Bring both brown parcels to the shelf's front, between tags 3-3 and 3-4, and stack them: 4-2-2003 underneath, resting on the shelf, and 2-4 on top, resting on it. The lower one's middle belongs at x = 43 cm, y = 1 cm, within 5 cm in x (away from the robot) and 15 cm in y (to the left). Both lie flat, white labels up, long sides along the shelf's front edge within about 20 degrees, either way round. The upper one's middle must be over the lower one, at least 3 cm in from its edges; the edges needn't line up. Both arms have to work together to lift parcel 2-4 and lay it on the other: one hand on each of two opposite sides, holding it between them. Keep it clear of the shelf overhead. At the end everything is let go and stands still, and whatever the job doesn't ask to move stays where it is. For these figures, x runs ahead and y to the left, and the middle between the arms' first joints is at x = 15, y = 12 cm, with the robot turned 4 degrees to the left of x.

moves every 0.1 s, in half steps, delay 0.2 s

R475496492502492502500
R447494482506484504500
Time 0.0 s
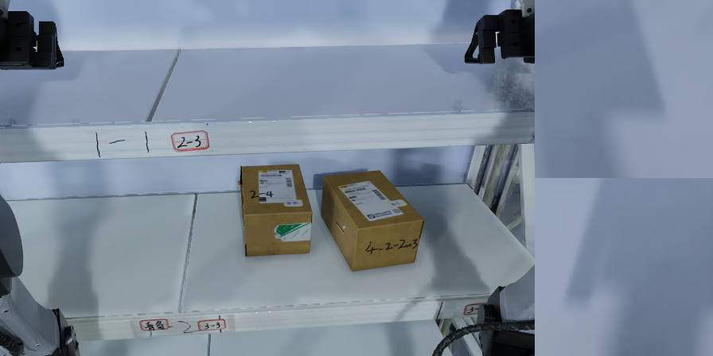C531 R589544414493556582600502507093 L413543403494555583600502506093

R403488462509468509500
R374480444515458513500
R357470431519450517500
R353470426518444521500
R356470423516442523500
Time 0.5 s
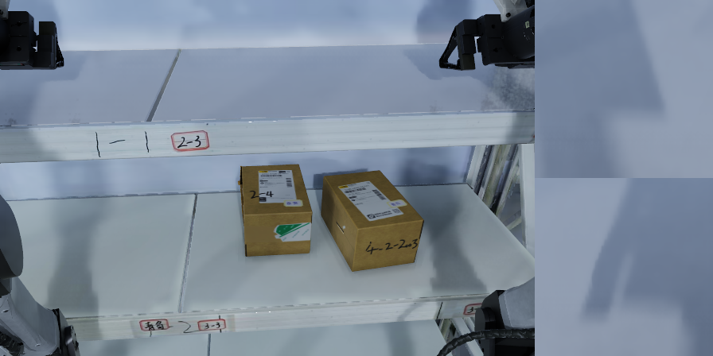C531 R570544406472553580595505530093 L413543403494555583600502506093

R360472421516440525500
R366472411514438529500
R375474410512438531500
R385474399510438531500
R390476387508438533500
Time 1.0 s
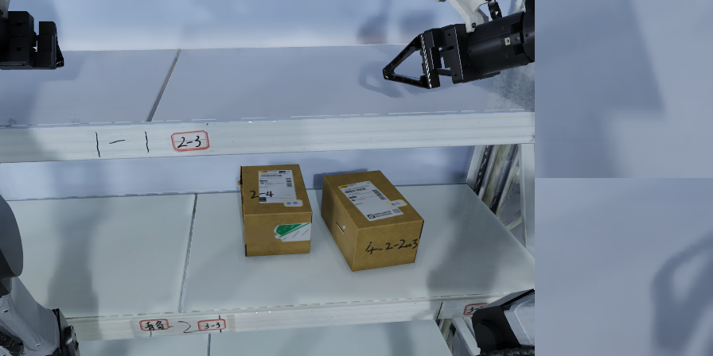C531 R541542385431541560569513571093 L413543403494555583600502506093

R410492387504444532500
R428504390502450530500
R450538418496468524500
R461560437492478519500
R470590470491496511500
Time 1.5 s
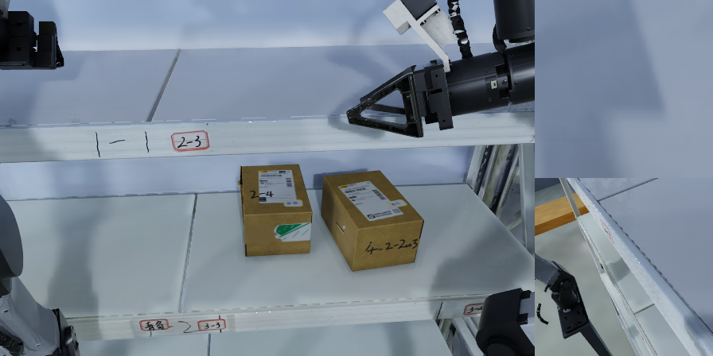C531 R523548360407531522529520594093 L413543403494555583600502506093

R473602492489506507500
R475610512490518505500
R478614526492524505500
R483610535492532505500
R485604543491536507500
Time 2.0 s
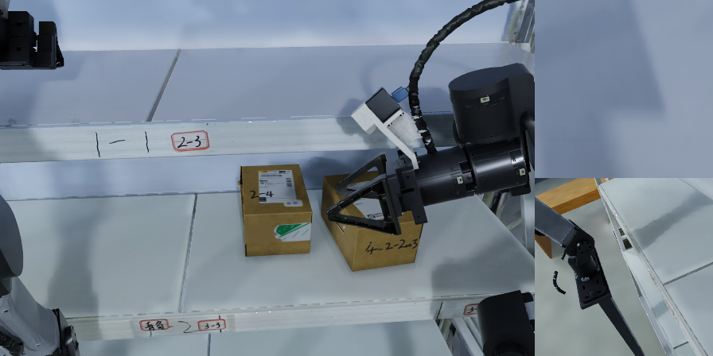C531 R519578355409539517529527592093 L413543403494555583600502506093

R488590551491542509500
R491582560491550511500
R494558578489562517500
R495542592488574519500
R497514612488586525500
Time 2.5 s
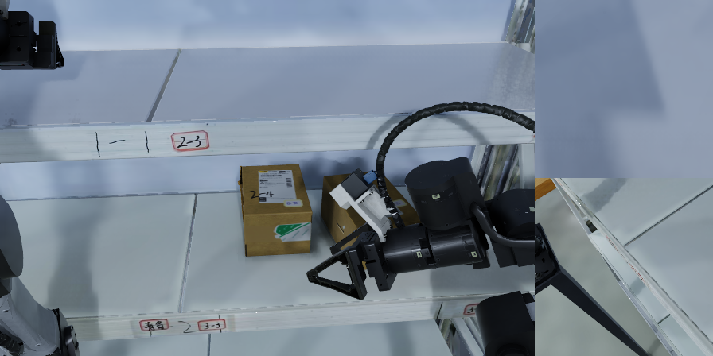C531 R518606363419547534551530581093 L413543403494555583600502506093

R501492622492592531500
R504470631497598538500
R507460637501602540500
R505448637507598543500
R503438639513592545500
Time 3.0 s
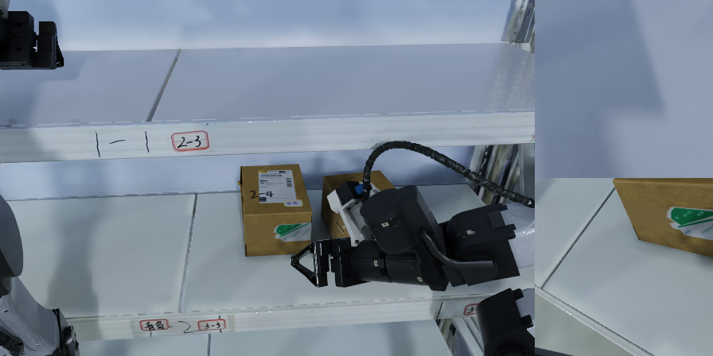C531 R519616382444549567583535543093 L413543403494555583600502506093

R508442631515580541500
R511454621515570535500
R510466609514556525500
R506476601515546519500
R495482594513534513500
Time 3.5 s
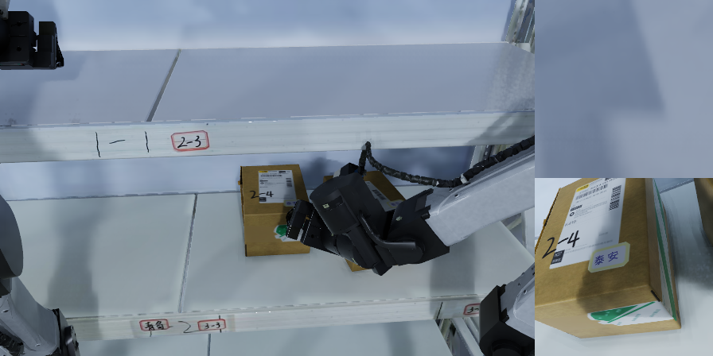C531 R520615405476542588589545503093 L413543403494555583600502506093

R485488587513526509500
R478486573512516507500
R479486561512510505500
R485480541510506505500
R488478527510504505500
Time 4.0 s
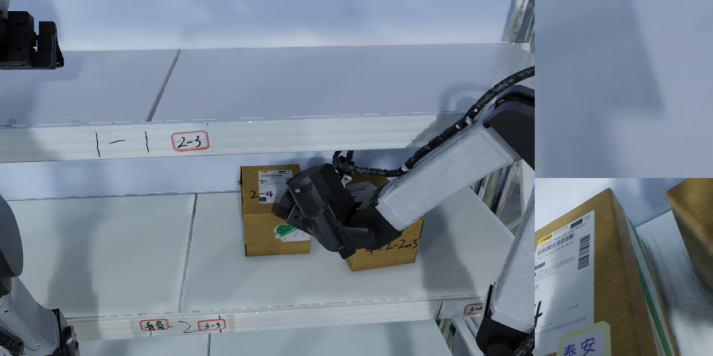C531 R519618420489539591588546491093 L413543403494555583600502506093

R491478517508502505500
R493480513506502502500
R495482514506504502500
R495484512506504502500
R495484512506504502500
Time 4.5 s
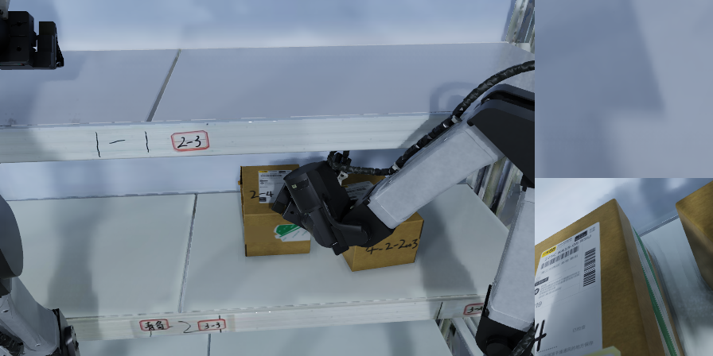C531 R518617421489537592587548491093 L413543403494555583600502506093

R495484512506504502500
R495486512
R495486512
R497486510
R499486508
R499486508
R499486508
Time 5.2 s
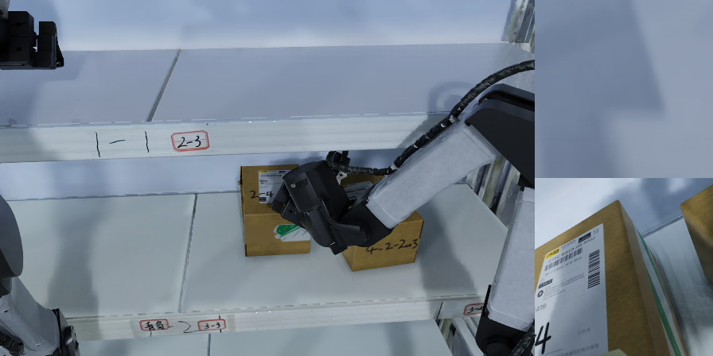C531 R517617422488537592587548492093 L413543403494555583600502506093

R499488508
R499488508
R501490508
R502494506
R502494506
R502494506
R502494506
R502494506
R502494504
R502496504
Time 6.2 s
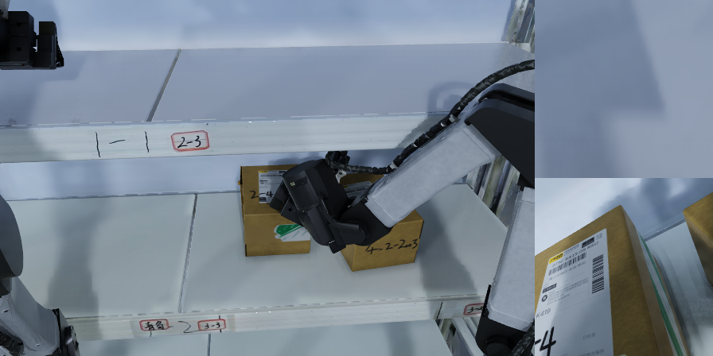C531 R517616422489535593587549492093 L413543403494555583600502506093

hold
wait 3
R488506501500496506500
R476512502501494514500
R468526500499490516500
R464536495496486520500
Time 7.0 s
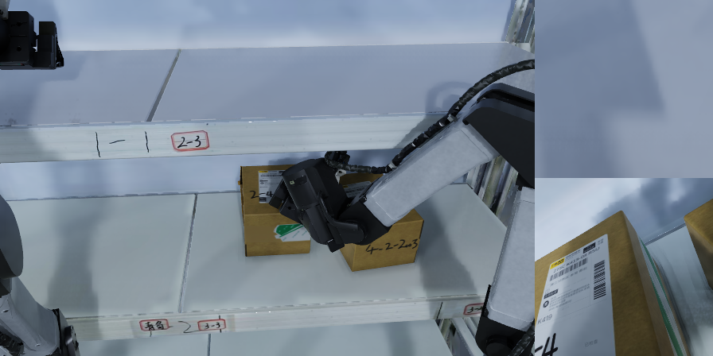C531 R517616423489534593586550492093 L413543403494555583600502506093

R471544490493486515500
R481552485489486509500
R493562481486488501500
R502568478484488497500
R508570477483488493500
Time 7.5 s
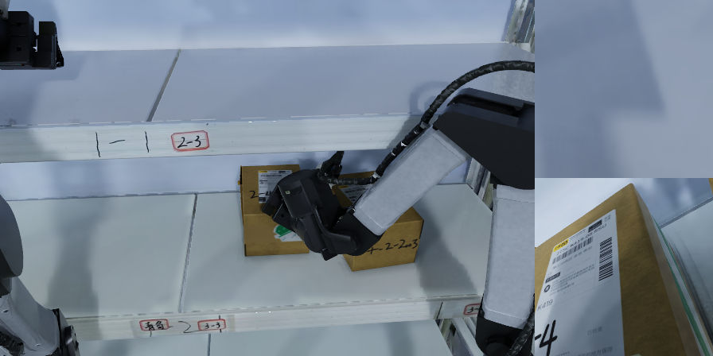C531 R513621424484535592584554495093 L413543403494555583600502506093

R516584471479488486500
R523598466473488480500
R529612462470486474500
R536624455464486467500
R542636449461484461500
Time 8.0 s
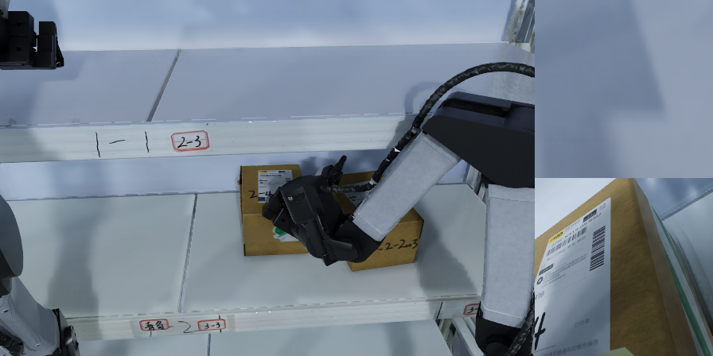C531 R512623424481534592582557496093 L413543403494555583600502506093

R549650442457484455500
R557662434454484450500
R564674425448482444500
R571688415445480438500
R568690399443476435500
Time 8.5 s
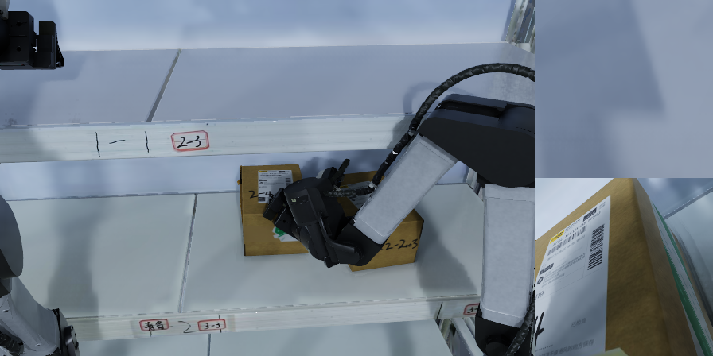C531 R512624424479532592581559498094 L413543403494555583600502506093

R565692383441472435500
R556680376445470438500
R543672365446466440500
R532670346447460438500
R525668335449454434500
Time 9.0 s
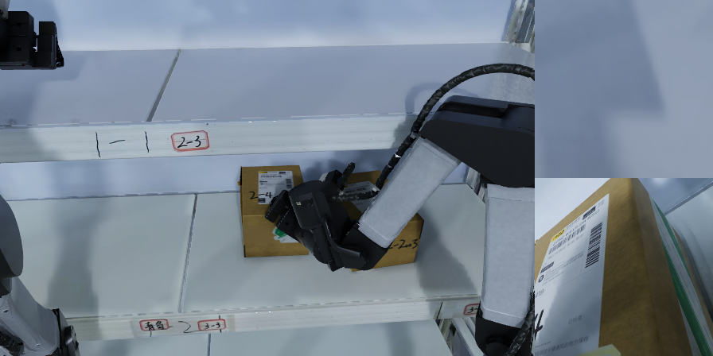C531 R512624421476532592578562499094 L413543403494555583600502506093

R523670327449450430500
R523668327450448426500
R527666330450444424500
R533666330452442420500
R540666341454444420500
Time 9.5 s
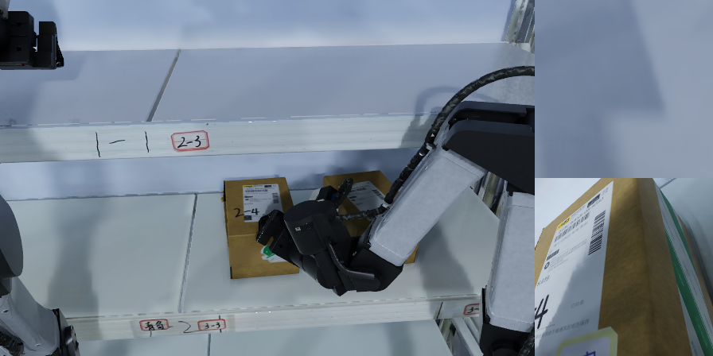C531 R506624405464534587577563508094 L413543403494555583600502506093

R544666349456444418500
R553664364460446419500
R556664372460448417500
R565664391464454417500
R570666405466458419500
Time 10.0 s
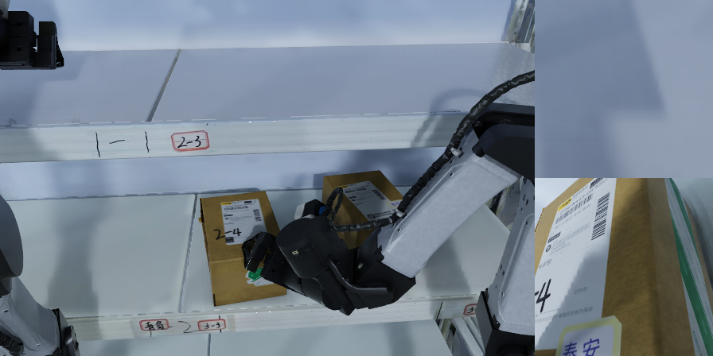C531 R499624390451539578577562517094 L413543403494555583600502506093

R575666415468462419500
R577666418468462421500
R577666418468462421500
R577666418468462421500
R577666418468462421500
R577666418468462421500
R562650423469462427500
R548632425473464436500
R533614430474464444500
R521596433475464454500
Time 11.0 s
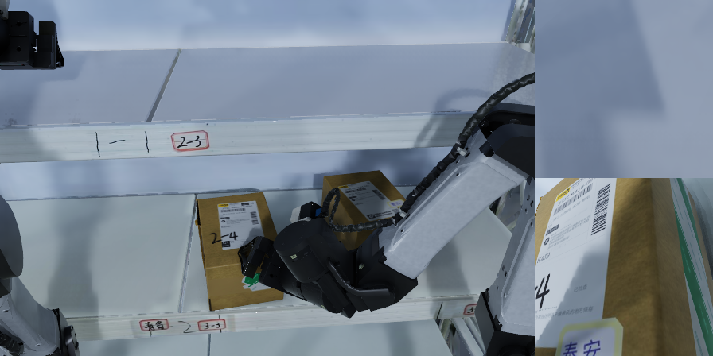C531 R498624387450540576577561519094 L413543403494555583600502506093

R511576439479466462500
R502556446482468473500
R496536452485472481500
R489514459489474489500
R501494466492476493500
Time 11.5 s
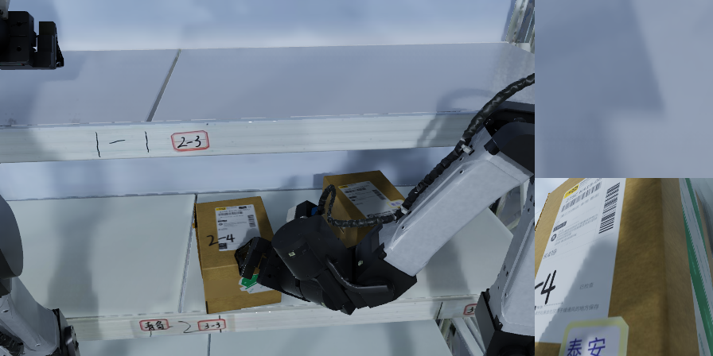C531 R496624386447543573577560521094 L413543403494555583600502506093

R512474471496478498500
R541470485500482498492
R568476499502490496492
R587494517502498494471
R592504529503504492475
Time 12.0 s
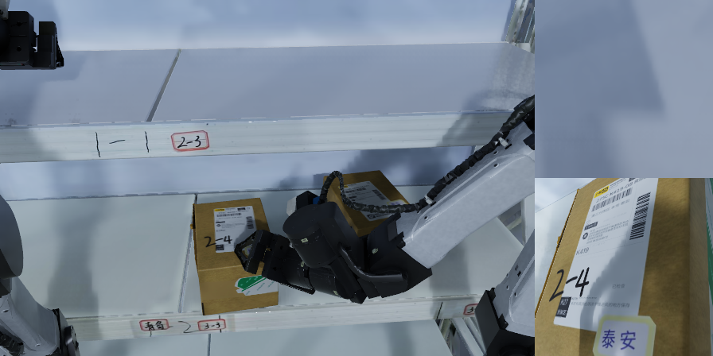C531 R499616384440541569573562527086 L413543403494555583600502506093

R586530533499506488460
R578552530495504484460
R535574509487492481460
R495584490483482481472
R458566473483474487485
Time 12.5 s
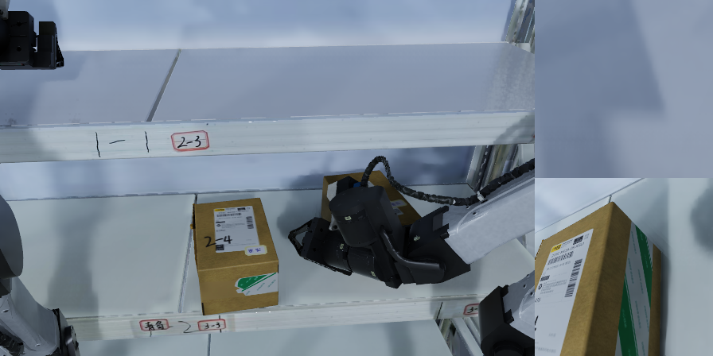C531 R515618394448542574578559521015 L413543403494555583600502506093

R440546469487472493500
R427508462492470505500
R417488455493468513500
R418486446493466513500
R420488442493466513500
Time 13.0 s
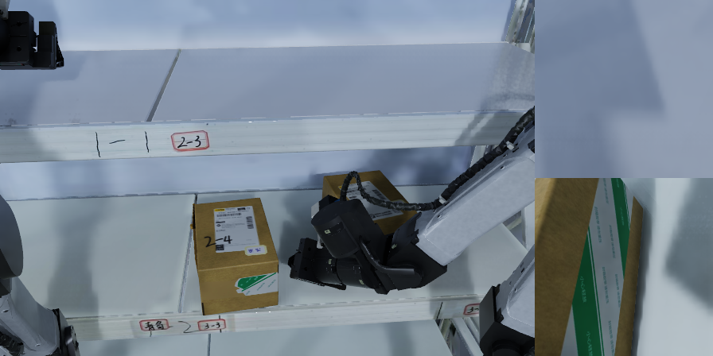C531 R507628390444552564580554526000 L413543403494555583600502506093

R408492439493466512500
R393490436493464513500
R378490442495464516500
R373486450495466518500
R375486462497470518500
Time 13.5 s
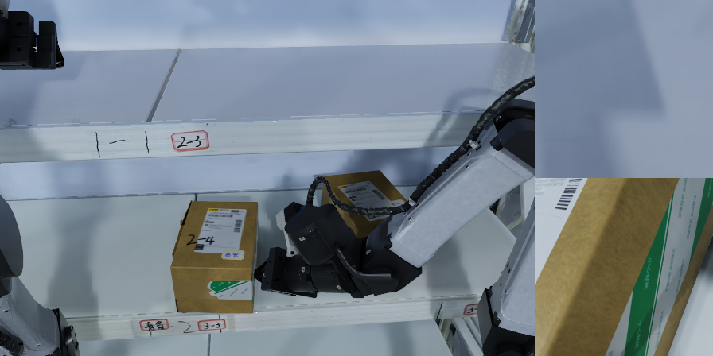C531 R490629382432552552572558537000 L413543403494555583600502506093

R372484468499474518500
R373486480503480518500
R377488488507484519500
R382490501508490521500
R385488511512496521500
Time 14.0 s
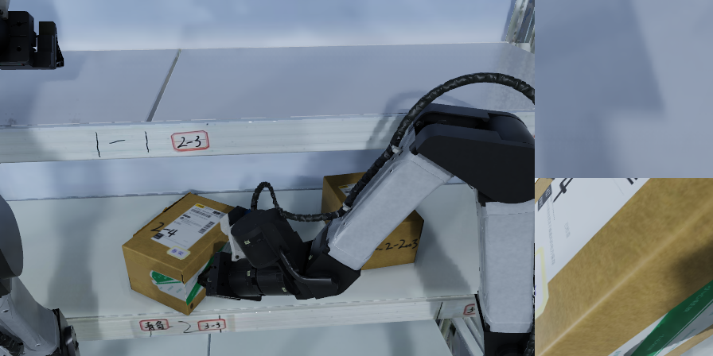C531 R468629381424547545564563544000 L413543403494555583600502506093

R390486524514502521500
R395486534516510521500
R404486549520516524500
R409490557520522524500
R423492566520526524500
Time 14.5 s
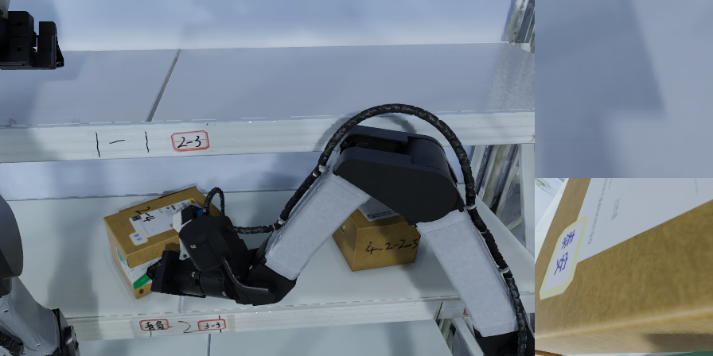C531 R444629389420532551557566548000 L413543403494555583600502506093

R434492571520528524500
R455490561517524519500
R472492554515520515500
R489494535509512511500
R498496522506508506500
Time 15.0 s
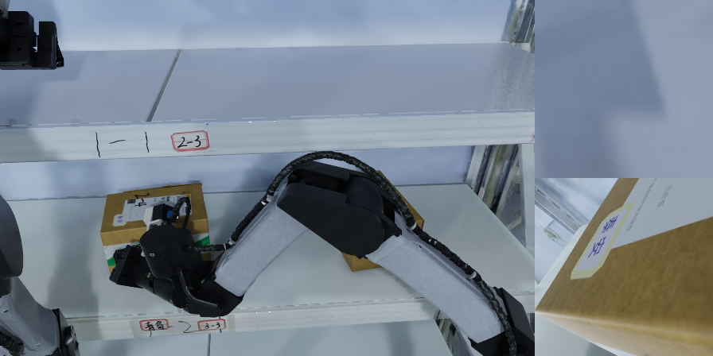C531 R429629400425515565555568548000 L413543403494555583600502506093

R503500508
hold
hold
hold
hold
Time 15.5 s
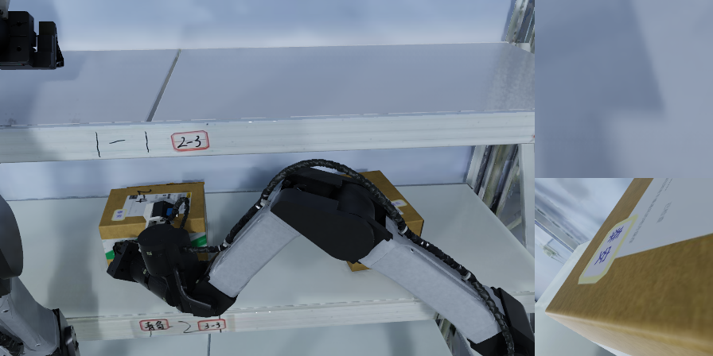C531 R429628402427512568555568548000 L413543403494555583600502506093

hold
R500504500
hold
hold
R500504500
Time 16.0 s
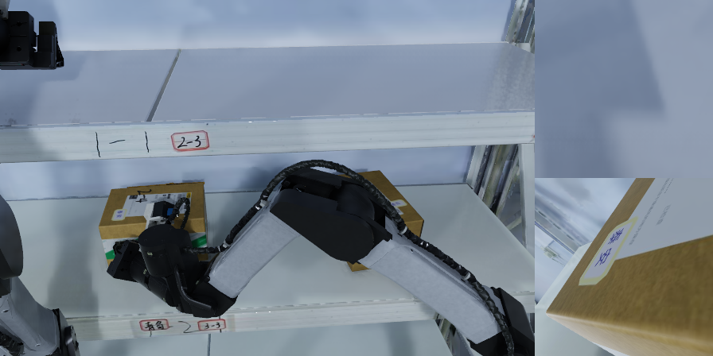C531 R429628402427511568555569548000 L413543403494555583600502506093

R500504500
R500504500
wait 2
R497500486500494498500 L524498496502508498500
R496496472500490498500 L549498490504518498500
R499492460498484498500 L575496484506528496500
R502488448498480498500 L590492475508534495500
R514472447498480498500 L601488470511538493460
R520442449500480502500 L607490468511542493460
R534418454502480504500 L613494463511548491460
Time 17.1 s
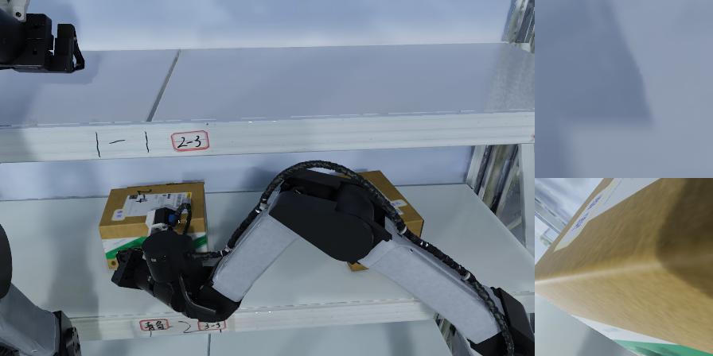C531 R431633400425515564556567549000 L425542400508553584600501490075

R545410461502480506500 L615492461513550489460
R566406471501482508514 L620492455513556487460
R582404480501482508508 L626488448515560485474
R601404494501484508522 L625488441515564485491
R612404505503486510515 L621490435515566485500
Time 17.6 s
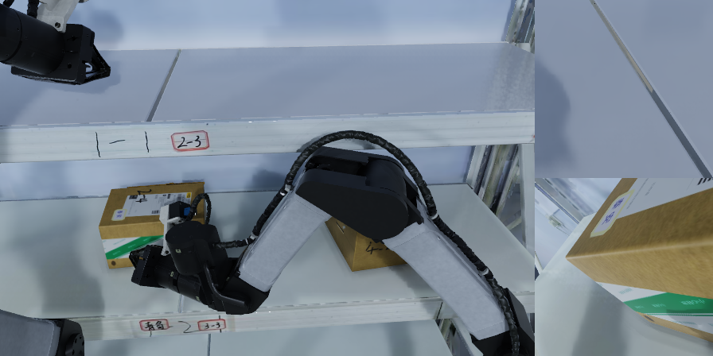C531 R442626394420519557553566553010 L449543391540548578590498456000

R618406507503488512527 L610492432515562485500
R618412505505488512517 L602494430515560485500
R620420503505488514525 L590502431513556485500
R622424505505488514517 L578506430513552485500
R620432507507490515523 L563512435513548487500
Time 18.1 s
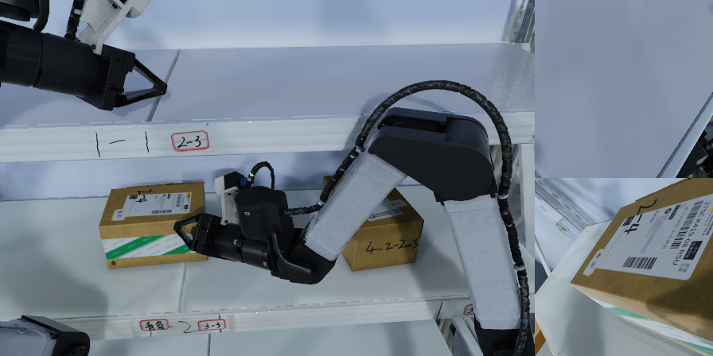C531 R468614400419517555551567554048 L471545376572540556563496422000

R614434507507490515515 L553518438513544489500
R612440505509492515523 L542530445513538489500
R614446503509492513516 L538542449515536491500
R616452501509494513514 L529550458517532493500
R614456499509496513506 L525552466519528493500
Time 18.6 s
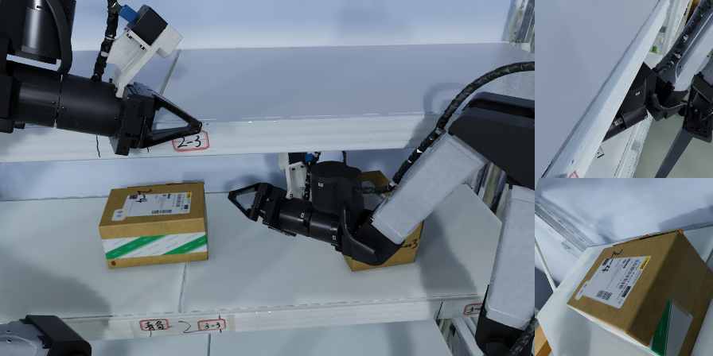C531 R494605408420511558549569554087 L481555364586537535539496408000

R611460496511498513500 L518556477521522492500
R609466492511498511500 L511558483523520492500
R607472490509500509500 L506560494525514492500
R605476488510500507500 L502558500525510492500
R601482486506502506500 L495562516525504492500
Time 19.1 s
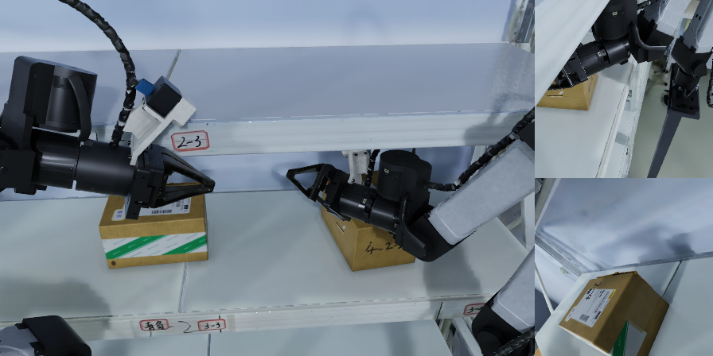C531 R520599414425503566549569553092 L484573359590536526527501404000

R601494486502502504500 L490562525527498494500
R600506484498504502500 L483562537529492494500
R598512481492506501500 L477560540529490494500
R592520477486506503500 L466554552531484494500
R590524477482506505500 L458548555532482496500
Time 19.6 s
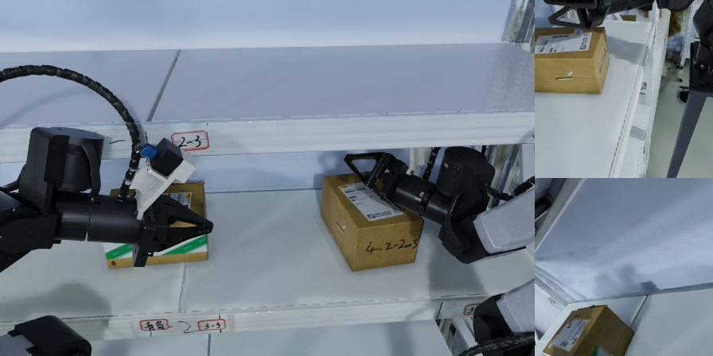C531 R546594417435497576554567550092 L480591365587534535534510406000

R582538474471506508500 L447538558532478498500
R575552470463504511500 L439532560532474500500
R559564462455502517500 L427522561532470504500
R551576460448502522500 L419516558532468506500
R535584459444500528500 L408504553529464508500
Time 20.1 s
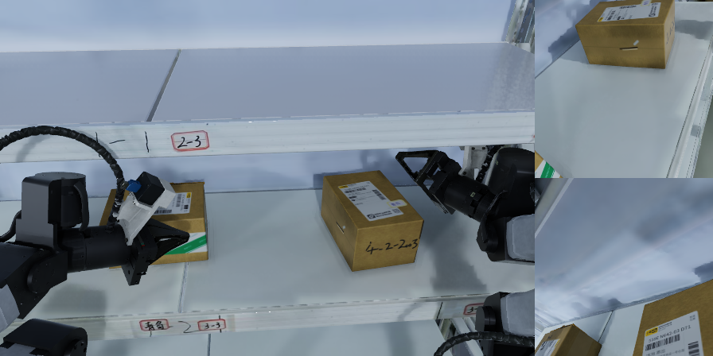C531 R569596417447503585559573535092 L466604379575530559556521419000

R525586458443500532500 L400498544529464510500
R509582463444498530500 L391488532527460512500
R500578468446498528500 L386486523525458514500
R485564481450492520500 L395484510523462516500
R480552494457490511500 L406486501521466516500
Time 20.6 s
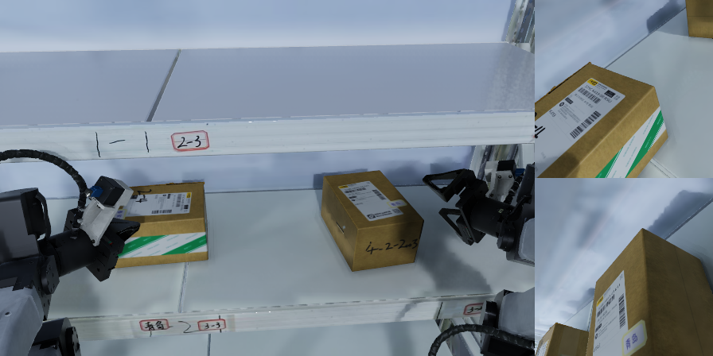C531 R578609413452521585550586507092 L444606389549525584577532445000

R467540510466486499500 L422486494517472515500
R460534519475482490500 L433486491515474513500
R456524523483482485500 L449486488511482513500
R464518525489484481500 L459488489509486511500
R477508514495490486500 L481492492507494509500
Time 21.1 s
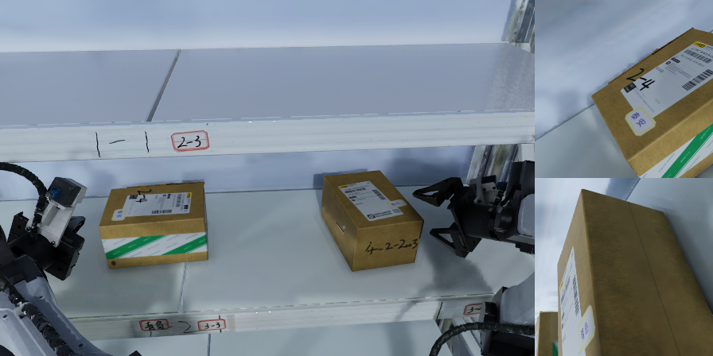C531 R574619416446541573548587487092 L421603389517519597587543476000

R486502505499494492500 L498492496506502506500
R492498495 L508494499504506504500
R488496493 L508496499504506502500
R488496493 L506496498
R488496493 L506496498
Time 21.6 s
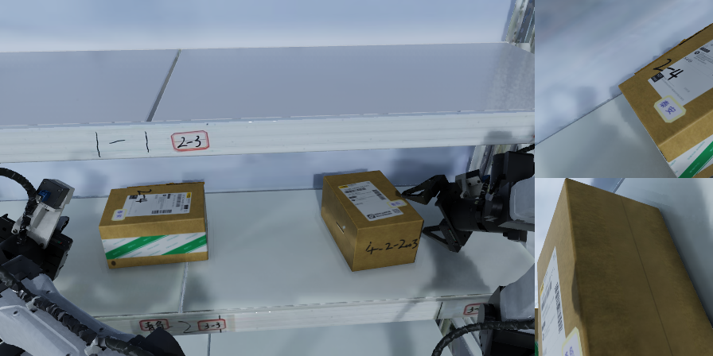C531 R573621418446546571553583486092 L418603389512518598587546481000

R487496493 L504496498
R487496493 L504498498
R487496493 L504498500
R487496493 L504498500
R487496493 L504498500
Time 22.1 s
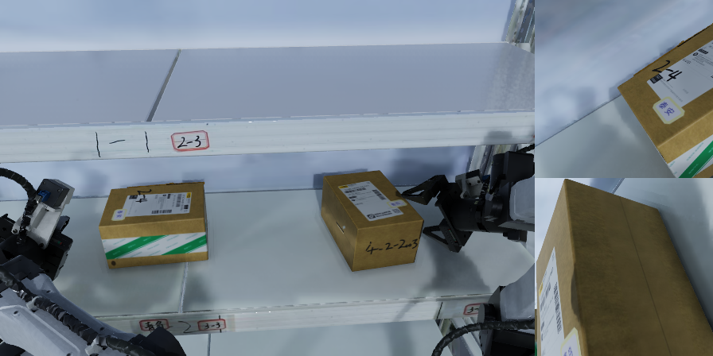C531 R573621418446546571554583486092 L418602389513518598587546481000

R487496493 L504500498
R487494493 L506500498
R488494493 L506500498
R492494493 L506500498
R494492496 L504500498
